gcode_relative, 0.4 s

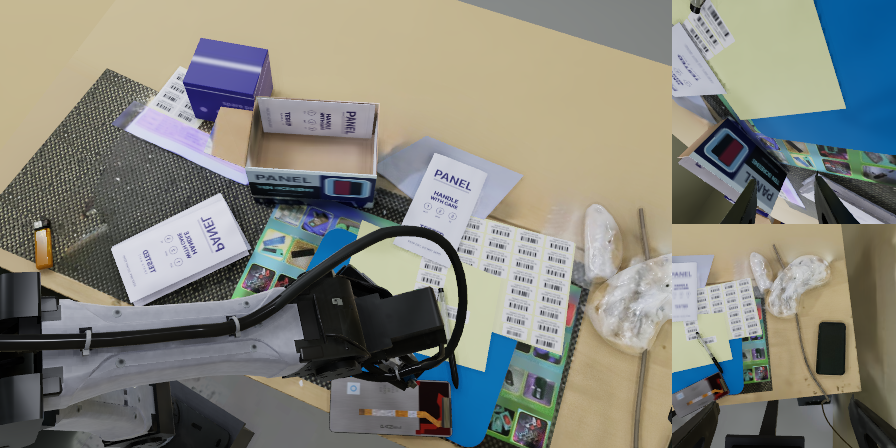R 273 -271 307, 47 1 -88, 2 -100 0, 92. L 245 86 97, 45 23 -86, -88 25 -40, 37. Camera 69 -6 780, 35 20 -92, 50 -87 0

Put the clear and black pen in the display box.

T2 G91 G1 X14.1 Y-46.2 Z-8.2 A-1.6 B9.2 C-14.0 S35.8
